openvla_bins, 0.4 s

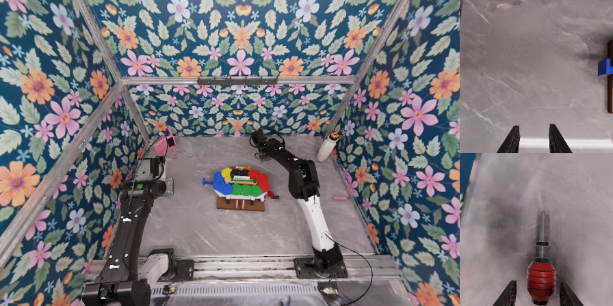R 208 4 1098, 25 11 96, 31 93 -19, 39. L -260 136 764, -2 12 99, 100 -1 2, 28. Camera 883, 0 -64 -77

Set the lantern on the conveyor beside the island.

130 128 129 128 128 128 103 128 128 128 128 128 128 76
